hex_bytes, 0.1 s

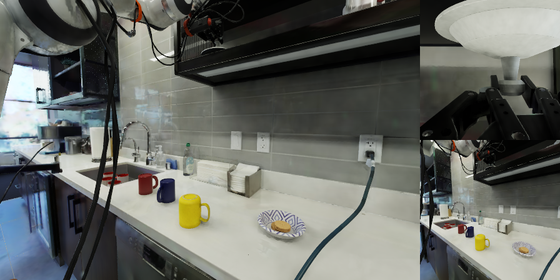R 37 -389 843, 53 37 77, -82 -1 57, 33. Camera 359, 0 9 100, 100 0 0

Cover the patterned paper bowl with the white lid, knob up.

84D7DD6C1868819812FFF
